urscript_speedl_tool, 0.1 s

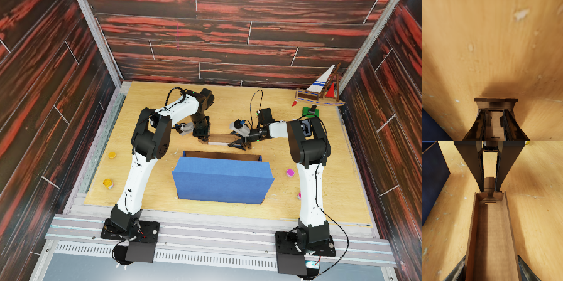R 98 870 573, -89 45 6, 7 0 100, 48. L -16 858 578, 21 98 -5, 7 3 100, 19. Camera 883, 1 84 55, 100 -1 0

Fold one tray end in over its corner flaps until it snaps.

speedl(in_tool([0.000, 0.000, 0.000, 0.00, 0.00, 0.00]), a=5) # right
rq_move(120) # right
speedl(in_tool([0.007, -0.005, -0.028, 0.03, -0.08, 0.02]), a=5) # left
rq_move(198) # left
